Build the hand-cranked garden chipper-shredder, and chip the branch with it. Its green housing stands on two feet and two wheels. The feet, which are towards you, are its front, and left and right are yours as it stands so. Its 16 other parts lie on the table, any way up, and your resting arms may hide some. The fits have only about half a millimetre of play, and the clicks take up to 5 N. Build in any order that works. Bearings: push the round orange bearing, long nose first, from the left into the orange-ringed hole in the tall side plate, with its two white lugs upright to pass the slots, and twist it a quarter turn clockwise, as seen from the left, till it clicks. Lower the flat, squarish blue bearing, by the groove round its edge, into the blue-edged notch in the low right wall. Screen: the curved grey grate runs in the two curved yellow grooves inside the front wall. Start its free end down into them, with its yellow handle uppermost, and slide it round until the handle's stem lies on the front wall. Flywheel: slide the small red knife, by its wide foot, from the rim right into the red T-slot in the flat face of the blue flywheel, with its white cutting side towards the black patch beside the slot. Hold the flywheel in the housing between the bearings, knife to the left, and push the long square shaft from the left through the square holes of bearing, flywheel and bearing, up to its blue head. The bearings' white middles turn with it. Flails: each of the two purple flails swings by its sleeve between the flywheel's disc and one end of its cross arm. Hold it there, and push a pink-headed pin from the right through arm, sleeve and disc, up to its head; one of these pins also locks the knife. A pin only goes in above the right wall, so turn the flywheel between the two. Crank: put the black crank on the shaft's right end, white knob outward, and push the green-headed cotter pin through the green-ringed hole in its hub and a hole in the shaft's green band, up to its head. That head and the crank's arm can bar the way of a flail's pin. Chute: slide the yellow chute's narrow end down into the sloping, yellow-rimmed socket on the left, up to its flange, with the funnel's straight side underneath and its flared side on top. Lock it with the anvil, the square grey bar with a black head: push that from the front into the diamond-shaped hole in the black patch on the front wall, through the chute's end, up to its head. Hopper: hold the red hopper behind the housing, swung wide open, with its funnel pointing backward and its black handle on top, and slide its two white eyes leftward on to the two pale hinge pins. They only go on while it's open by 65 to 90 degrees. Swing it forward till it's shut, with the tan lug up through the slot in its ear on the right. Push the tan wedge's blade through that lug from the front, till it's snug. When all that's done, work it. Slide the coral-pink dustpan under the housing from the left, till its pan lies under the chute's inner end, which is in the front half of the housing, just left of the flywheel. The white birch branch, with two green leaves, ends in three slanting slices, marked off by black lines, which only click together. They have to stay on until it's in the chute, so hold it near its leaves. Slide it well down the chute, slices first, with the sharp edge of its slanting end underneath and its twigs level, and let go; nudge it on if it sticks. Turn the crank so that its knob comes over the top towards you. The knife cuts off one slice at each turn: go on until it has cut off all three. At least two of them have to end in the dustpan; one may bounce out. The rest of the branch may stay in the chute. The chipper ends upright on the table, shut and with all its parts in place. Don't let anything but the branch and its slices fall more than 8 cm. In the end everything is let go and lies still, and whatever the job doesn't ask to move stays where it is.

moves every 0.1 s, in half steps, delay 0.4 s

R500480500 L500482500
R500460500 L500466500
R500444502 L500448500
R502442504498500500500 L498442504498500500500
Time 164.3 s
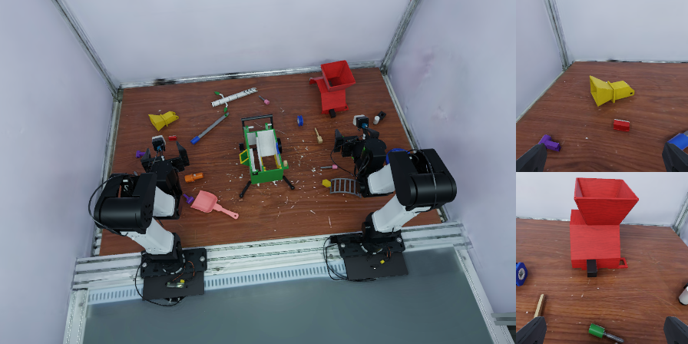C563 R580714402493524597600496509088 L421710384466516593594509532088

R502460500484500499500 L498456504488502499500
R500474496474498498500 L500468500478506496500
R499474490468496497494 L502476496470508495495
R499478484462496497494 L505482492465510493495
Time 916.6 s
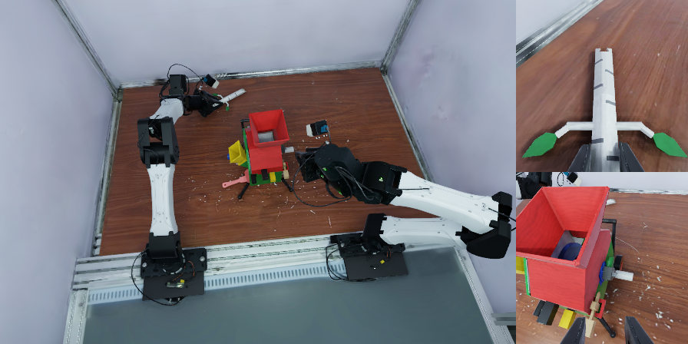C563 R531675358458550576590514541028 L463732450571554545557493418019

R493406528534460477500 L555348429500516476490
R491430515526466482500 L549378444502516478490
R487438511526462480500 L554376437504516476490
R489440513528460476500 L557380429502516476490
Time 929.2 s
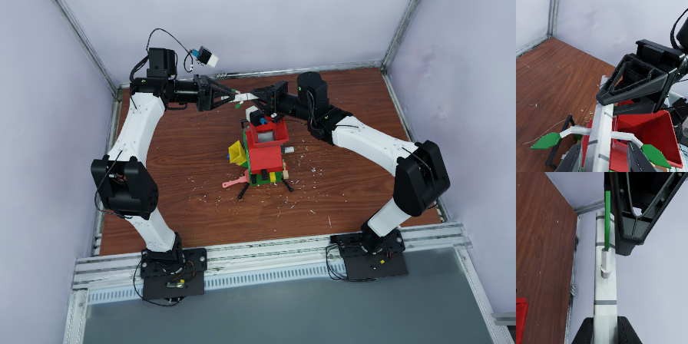C563 R497664398418520553501407536016 L484658394593530522532467411033

R483406488522522542490 L506506499
R474402482524520544490 L506506499
R464398473526516545490 L510504499
R457396462526512547490 L512502497
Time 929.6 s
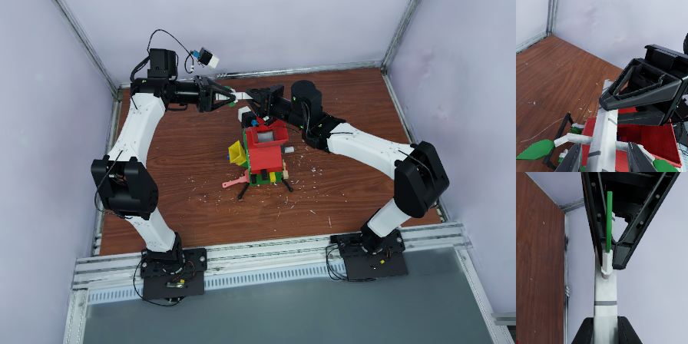C563 R494663396422513561511407535016 L485659393593532521532463413033

R448394451528506545490 L518502496
R439392438528498545490 L521502494
R430390429528490543490 L525500492500506500500
R434390430526482541490 L527500492500508500500
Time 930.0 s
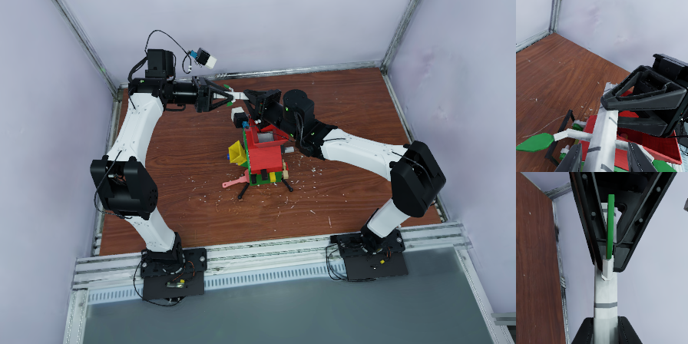C563 R492663397431510572519407531016 L483660393592532522534462414033

R438388430525474538490 L529498493502508498500
R438388428525468538490 L531498493504508498500
R438388430525466536490 L531498493504508498500
R438388430525464536490 L531498493504510498500
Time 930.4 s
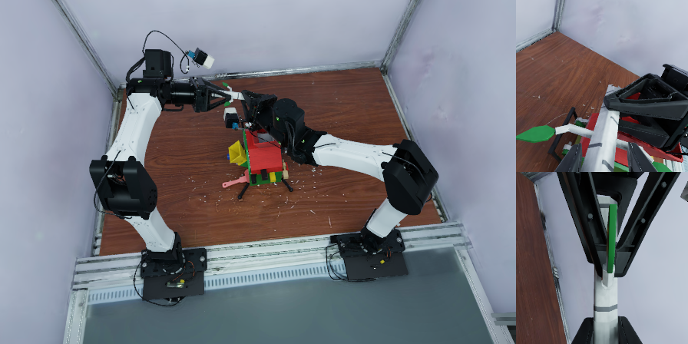C563 R491664397442506581525407526016 L481660393592533523535461415033

R438390430525464536490 L531500495504510498500
R425390421525464536490 L531500495504510498500
R425390421525464536490 L531500495504510498500
R425388421525464536490 L531500495504510498500
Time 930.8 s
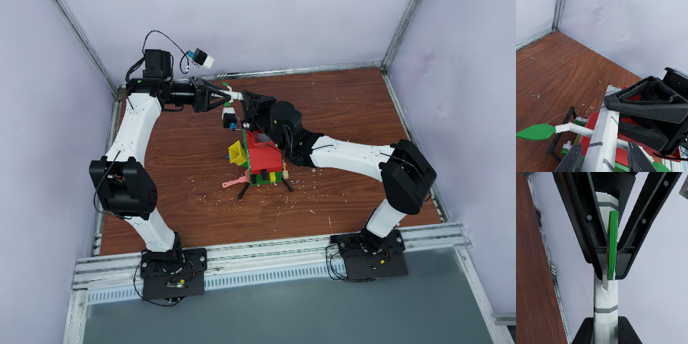C563 R491663397443506582527407525016 L481660393592533523535460415033

R425388421525460536490 L531500495504510498500
R425388421525460536490 L531500495504510498500
R425388421525458534490 L531500495504510498500
R425388421525458534490 L531500495504510498500
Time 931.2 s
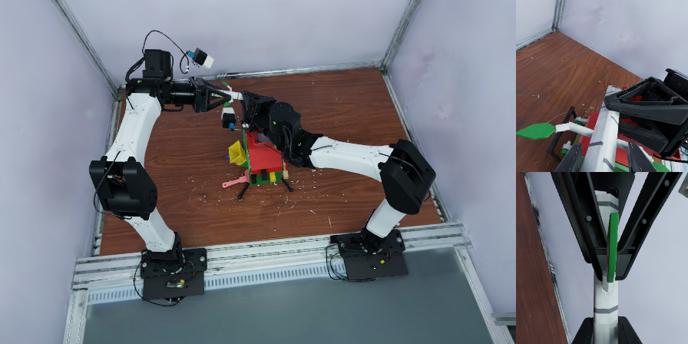C563 R491663397445505583528407524016 L481660393592533523535460415033

R425388421525458534490 L531500495504510498500
R425388421525458534490 L531500495504510498500
R425388421525458534490 L531500495504510498500
R425388421525458534490 L531500495504510498500
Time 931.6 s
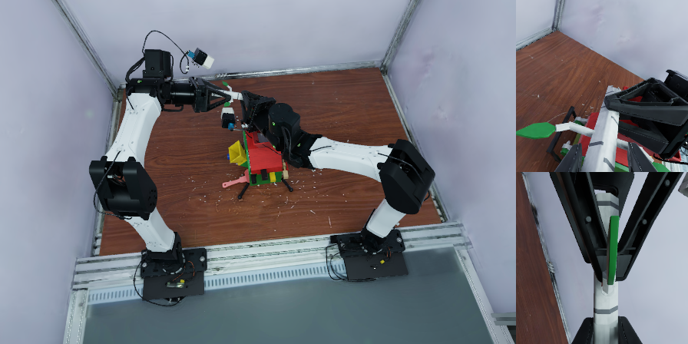C563 R491663397446505584528407523016 L481660393592533523535460415033

R425388421525456534490 L531500495504510498500
R425388421525456534490 L531498495504510498500
R427388423525456534490 L531500495504510498500
R500500500500500500490 L500500500500500500500
hold
R494498495
R494496495
R500506504
R507516513
R515506509504498502490
R520498506508500505490
R536474499509504507490
R549448494511506507490
R551442495512506505490 L498498504
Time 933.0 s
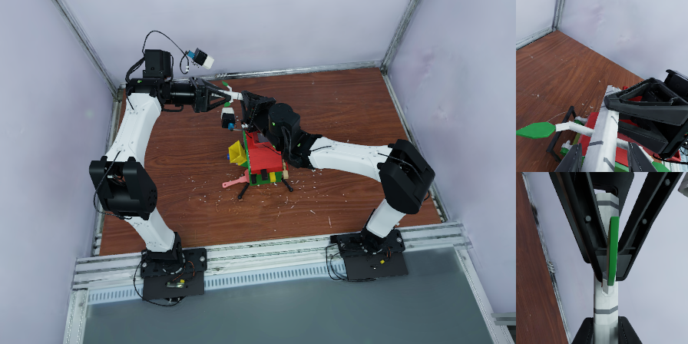C563 R491663397445504584528407523016 L481660393592533523536460416033

R547414488515508509490 L491494507
R538402477517508512490 L487494513506496499500
R526416476515506509490 L489494511506496499500
R506422474515508509490 L491494511506498501500
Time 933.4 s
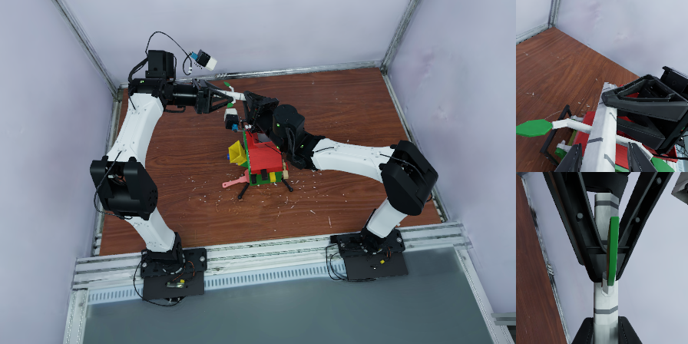C563 R495661397445502583530407522016 L484661391592534520534458416033

R483424470517508510490 L491492509506498501500
R455436466517508512490 L493492507506498501500
R436456472517510512490 L497492506
R451476486513510509490 L499492506
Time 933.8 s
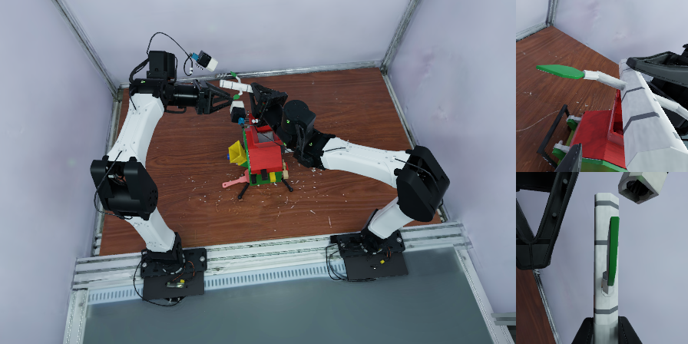C563 R498654395447496585534408517016 L483661391592534520534458416033

R465484493513510507490 L500494504
R476476494513510509490 L500494502
R480476494511508509490 L506496505
R487480493509506507490 L511502507
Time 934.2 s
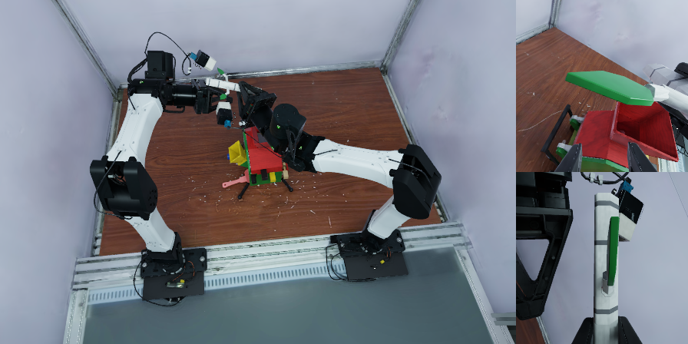C563 R487649390447490584537408513016 L482661392592533521535458416033

R498484496508504503490 L513506509
R500486496506502501490 L515510513
R501488494 L517516512
R499488494 L517522512
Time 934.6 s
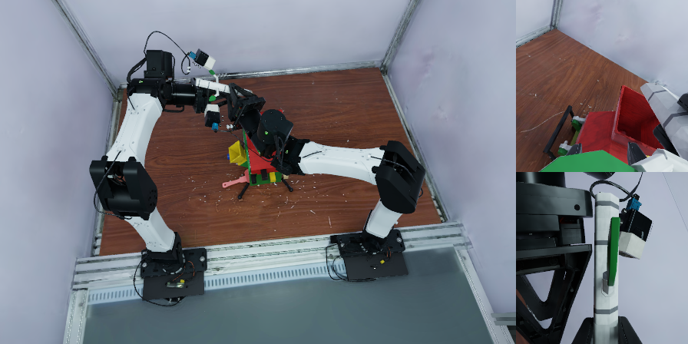C563 R484648390451486586541409508016 L482660393592533522535459415033

R499490494 L511524511494496499500
R498492496 L505526511490494497500
R498494498 L490528503483488492500
R500494500 L476522494479482490500
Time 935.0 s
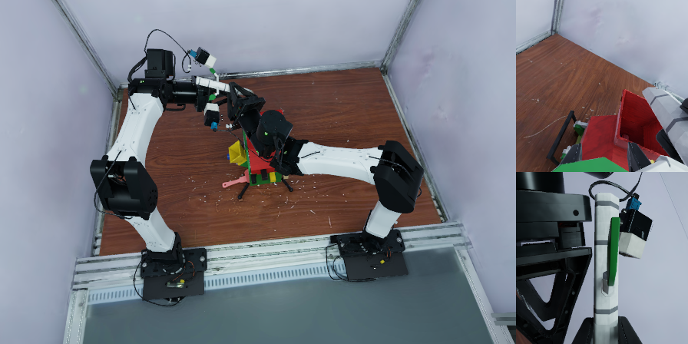C563 R484647390453484587542409506016 L483659394592532523534462414033

R502492500 L452512478475474488500
R506482501501502508490 L428498469475466486500
R512476503503504510490 L434494472477470486500
R512482503501504508490 L436488470479470486500
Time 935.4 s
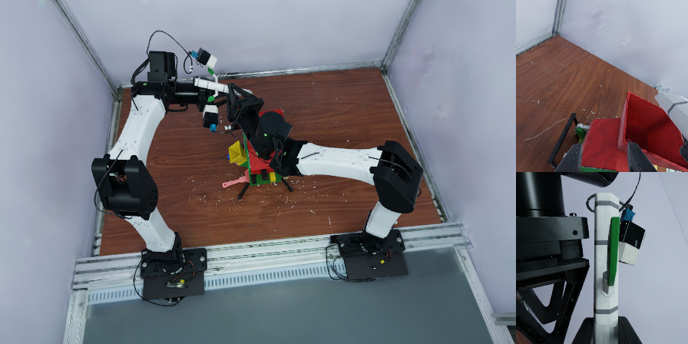C563 R483648389452485586539408506016 L484662395592530524535459416033

R510490503 L437486468481470486500
R506498503 L443490469481474486500
R504500502 L437484466481470486500
R504500502 L437482462479470484500
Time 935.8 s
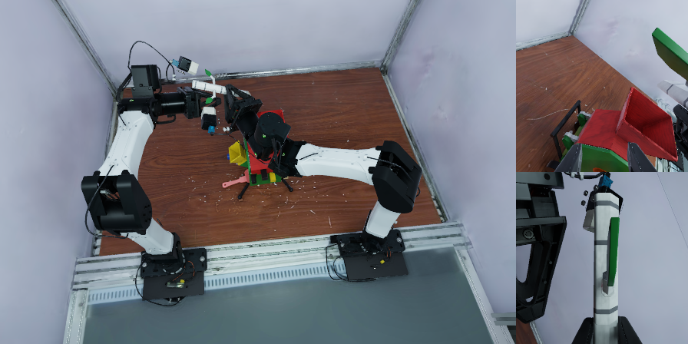C563 R482646388451483585541409505016 L472661391589527537546448428033

L447490465481474486500
L445484463479470486500
L445484459473468484500
L457494466475474484500
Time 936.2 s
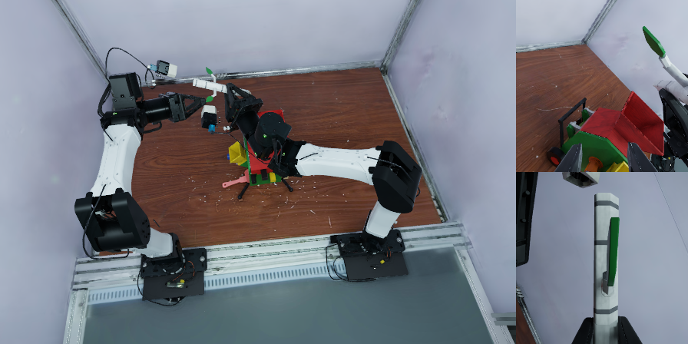C563 R483646388452483586541409505016 L462658387584525548552442438033

L457488462472470481500
L457484462468468479500
L460470458460464474500
L466454457458462472500
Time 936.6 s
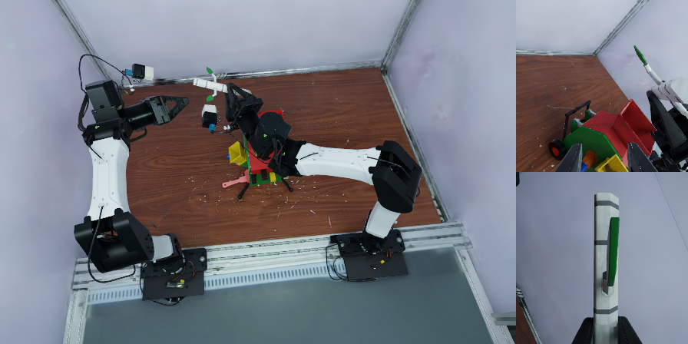C563 R483646389452483586542409505016 L451651382576522561559436451033

L501442466457472470500
L525444472451480467500
L551464491447492469500
L570486508442502473500
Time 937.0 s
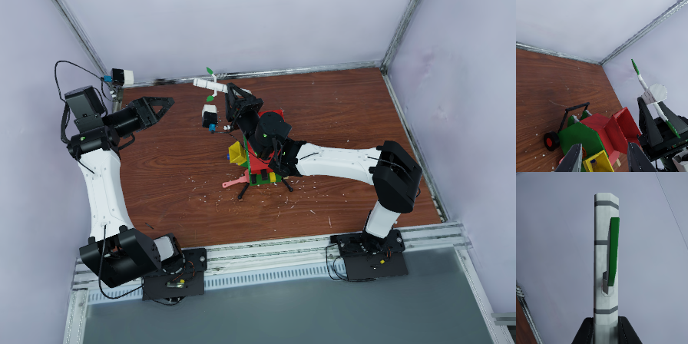C563 R483646389452483586542409505016 L445645376569523569557425468033

L555512519448502479500
L546530526451500486500
L538534526459498490500
L538528526466498495500
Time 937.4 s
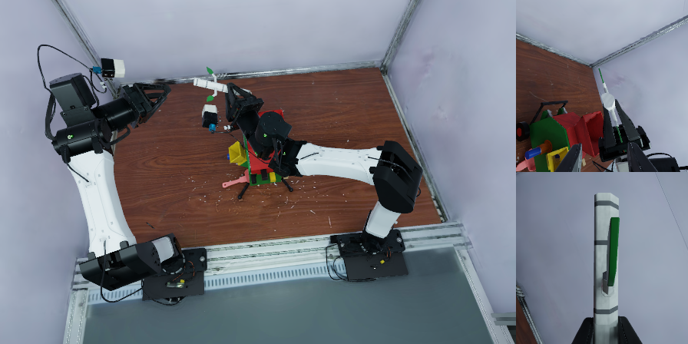C563 R483646389452483586542409505016 L453631373571524566548414480033

L534526523472498495500
L522522520476496498500
L516522520482496500500
L512520519486494501500
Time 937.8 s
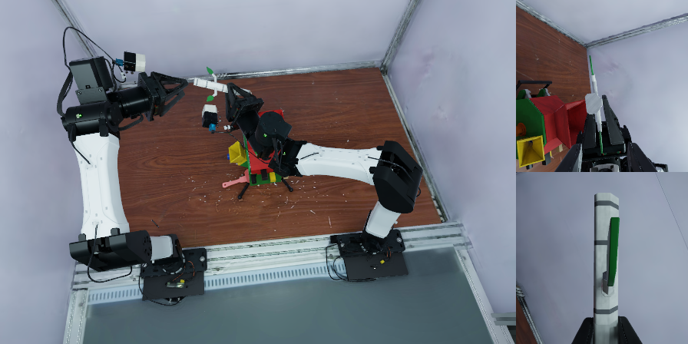C563 R483646389452483586542409505016 L462633376576531556541409494033

L512522517490494501500
L511522517492494501500
L510524521492494503500
L510528523492494503500
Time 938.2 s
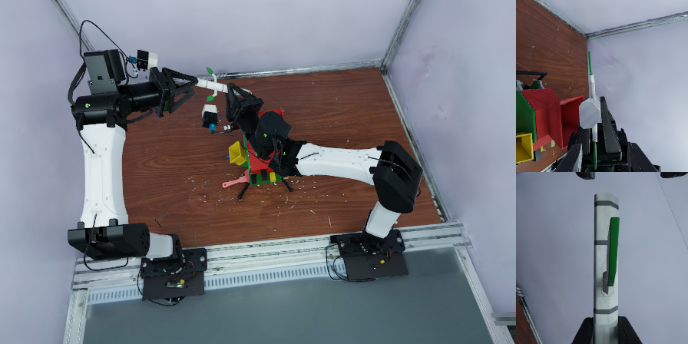C563 R483646389452483586542409505016 L466635378578534553539408500033

L508528523492494503500
L504524520494494503500
L501524516494494501500
L499524516494494501500
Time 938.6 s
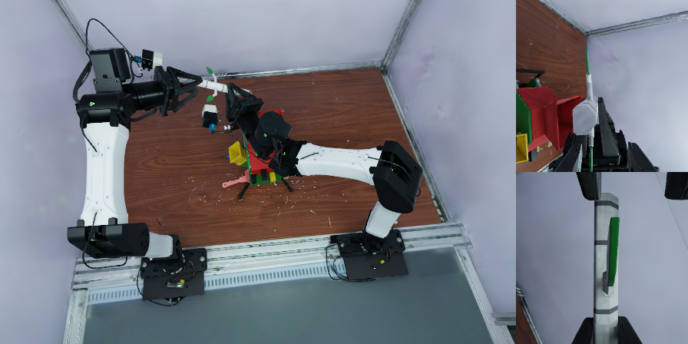C563 R483646389452483586542409505016 L468635379578534552539408501033

L499524514494494501500
L499522512494494503500
L497518510494496503500
L497510506
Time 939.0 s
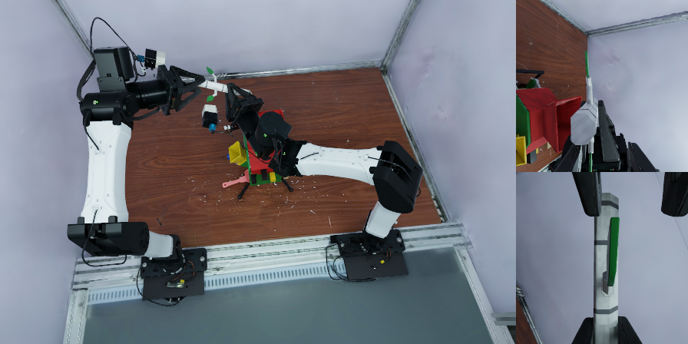C563 R483646389452483586542409505016 L469636380578534552539408502033

L498508504
hold
hold
hold
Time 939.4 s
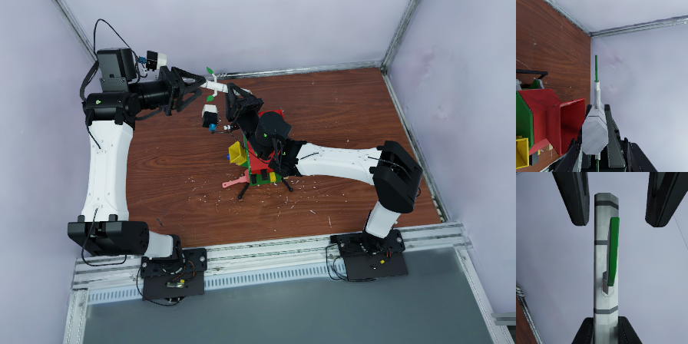C563 R483646389452483586542409505016 L468638381577536553540409504033

hold
hold
hold
hold
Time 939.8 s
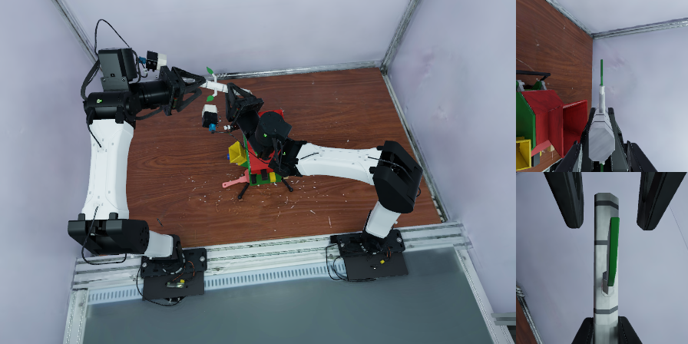C563 R483646389452483586542409505016 L468638382576537553541409505033

hold
L500496500
L512502505502498498500
L519508508
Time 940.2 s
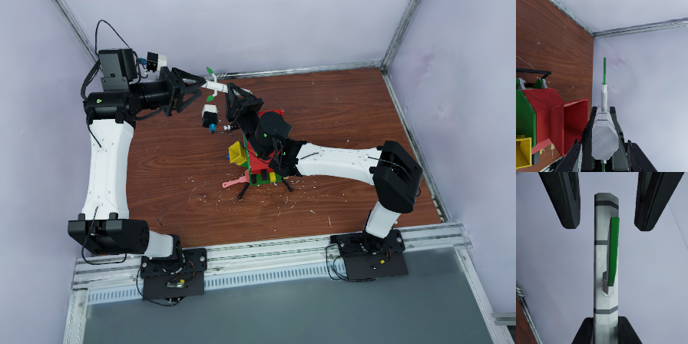C563 R483646389452483586542409505016 L468639381576537553540409506033

L523510510
L517508512504496498500
L511498513506494499500
L511498513506494499500
L507494509506494499500
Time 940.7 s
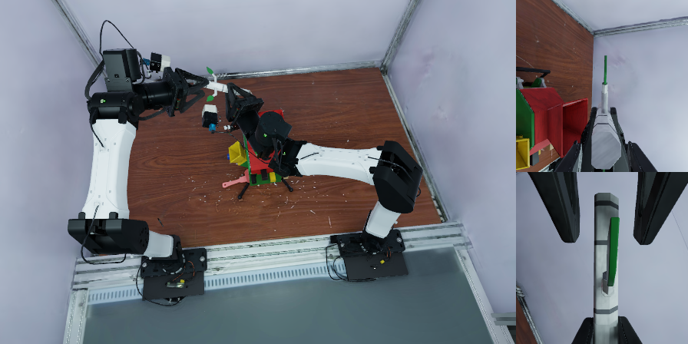C563 R483646389452483586542409505016 L471640382577538552540409507033

L507496509506496499500
L507498509504496498500
L509500509
L507500509
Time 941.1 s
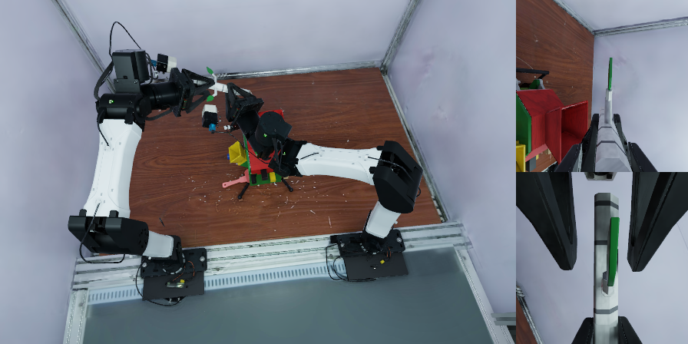C563 R483646389452483586542409505016 L474642384577538552540409507033

L503502506
L499500506
L499502506
L500502504
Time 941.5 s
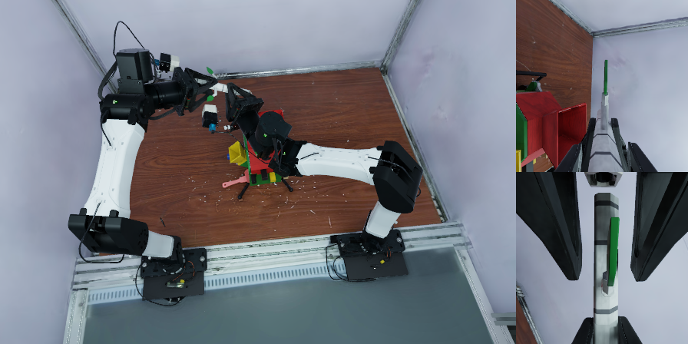C563 R483646389452483586542409505016 L475642384576537553540409506033

L500502504
hold
L500496500
L500494498
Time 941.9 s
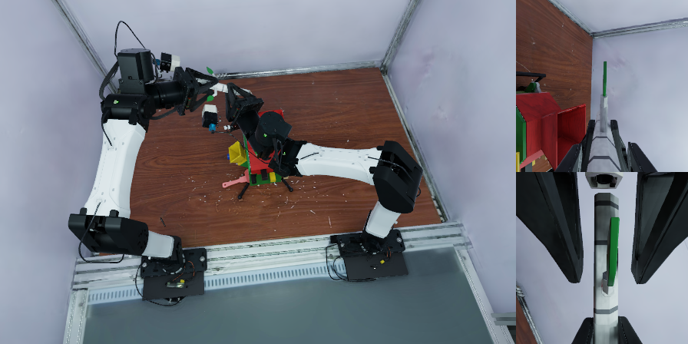C563 R483646389452483586542409505016 L475642385576537553540409506033

L500494498
L498496496
L498498496
L498498496
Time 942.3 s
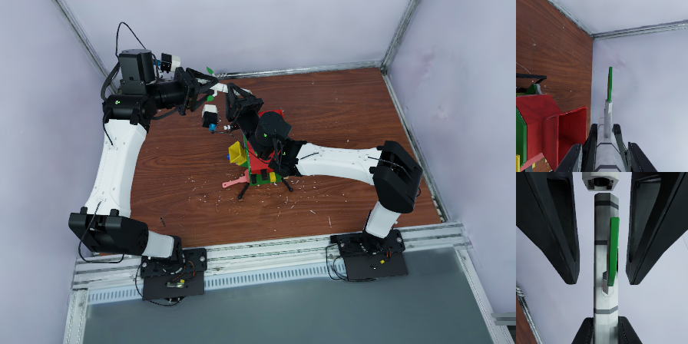C563 R483646389452483586542409505016 L475643386576537554540408506033

hold
hold
hold
L500500500500500500467
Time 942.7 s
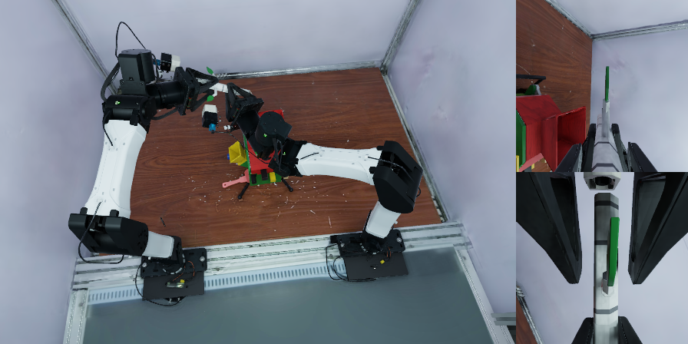C563 R483646389452483586542409505016 L475642385576536554540408506033

L500500500500500500467
L500500500500500500486
L500500500500500500485
L500500500500500500485
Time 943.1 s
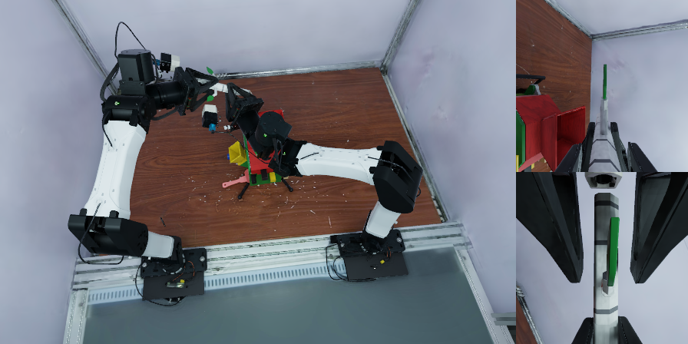C563 R483646389452483586542409505016 L475642385576536554540408506015

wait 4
R500500500500500500514
R500500500500500500514
R500500500500500500513
hold
hold
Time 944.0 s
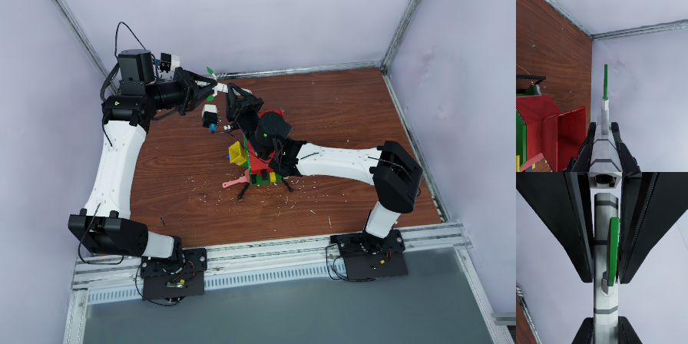C563 R483646389452483586541409505016 L475642385576536554540408505015

hold
R507502487
R514504475
R517508469
R514514473
R510516475
R508518477
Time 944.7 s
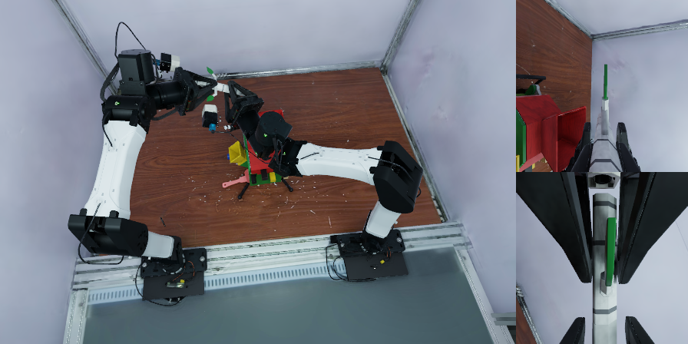C563 R484645388452482586542409505029 L475642385576536554540408506015

R510518477
R510518477
R510518477
R508518481
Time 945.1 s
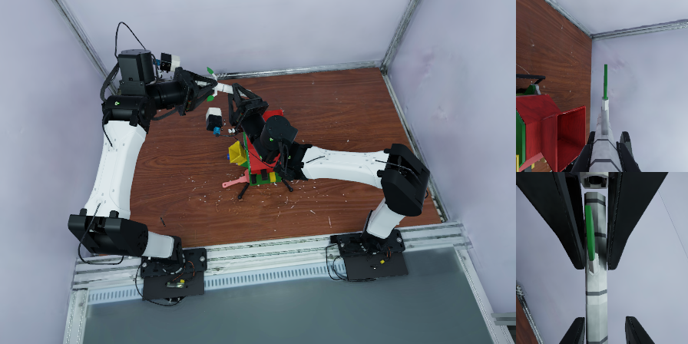C563 R486645385452482586543410505029 L475642385576536554540408506015

R503520484501500494500
R501520490499500494500
R499522492499500492500
R497520494499500492500
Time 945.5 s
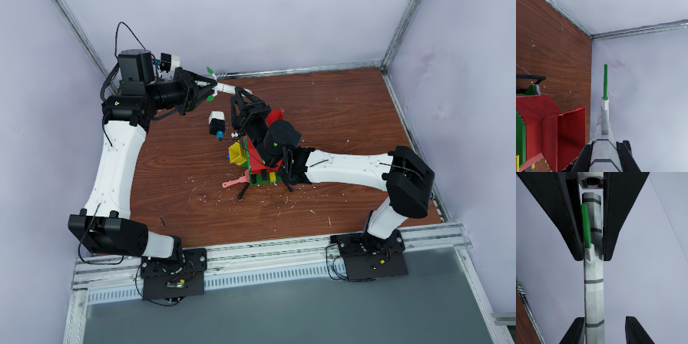C563 R488645382452481586544410505029 L475642385576536554540408506015

R497522494499500492500
R497520494499500494500
R498514496
R500506498
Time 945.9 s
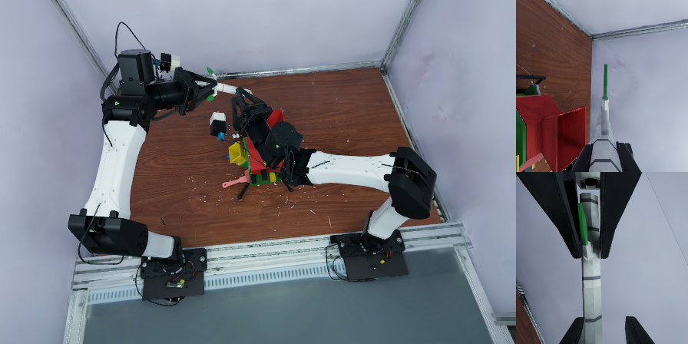C563 R489645382452481586544410505029 L475642385576536554540408506015

R500502500
hold
R514506481498494502500
R528510460496488504500
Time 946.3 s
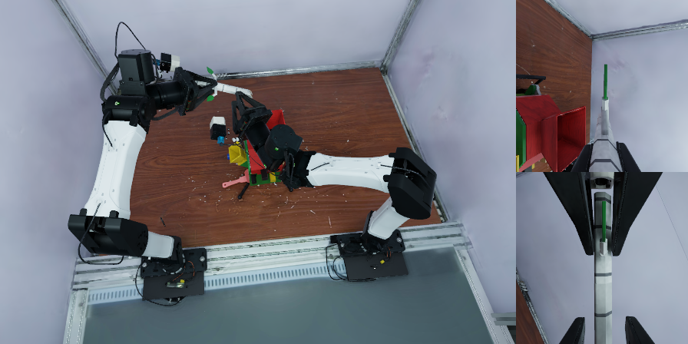C563 R488647381452483586542409505029 L475642385576536554540408506015

R549512448493482507500
R561504449491478513500
R562506457489478513500
R561514465487478511500 L487496489500498504490
R561522473485480509500 L474492478499498510490
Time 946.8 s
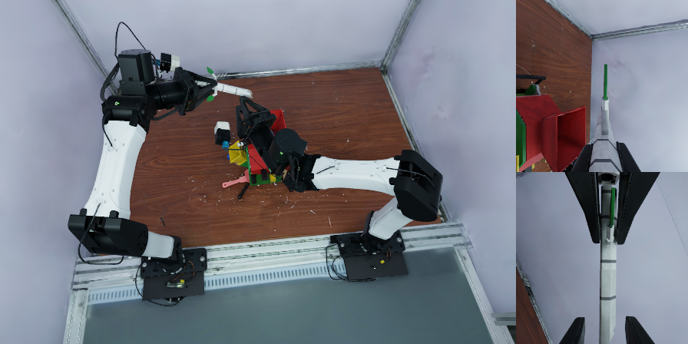C563 R493650376450484585541409507029 L475642385576536554540408506015

R562530482486482505500 L467488467499496512490
R566534486484486503500 L450480455503496516490
R565536490482486502500 L441478442502496518490
R563540492480488502500 L439482438500498520490
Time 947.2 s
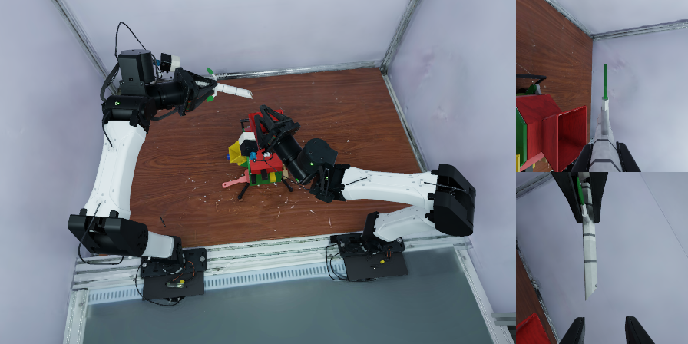C563 R506649369443483581546413514029 L474643384575538554541409507015

R562546498478490500500 L440494434498500520490
R560556499476492500500 L442508428496502520490
R558560503474494498500 L446516429494504518490
R553572509470494497500 L452524427496504518490
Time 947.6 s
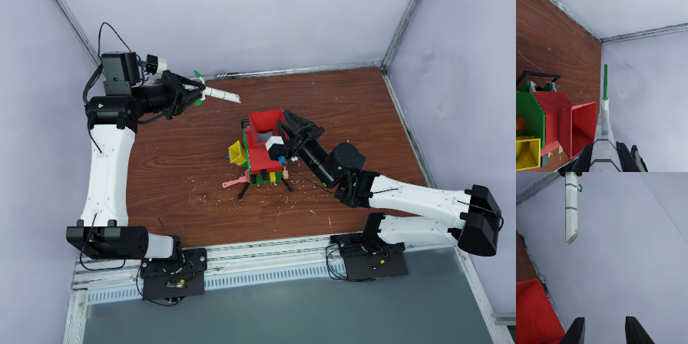C563 R518650367442484580549415519029 L466640379570542557547412507015

R549580512466494499500 L458530428496506518490
R541582514464494499500 L466536433499506516490
R521598516458490500500 L481552442495508516490
R504606518456486502500 L496564453495508514490
